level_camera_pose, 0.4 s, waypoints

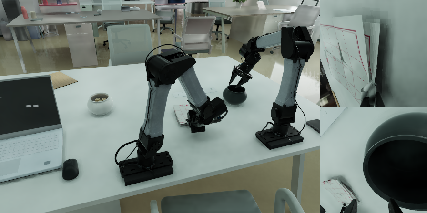R 413 511 1059, -43 90 0, 88 42 -23, 40. L 156 602 824, -15 66 74, 11 75 -65, 9. Camera 631, 0 53 85, 100 -1 0
R603628515457590500588542477040 L539651456485566574511575435009

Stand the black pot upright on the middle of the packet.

R602624520454588509586547481041 L538650456484566574512576436000
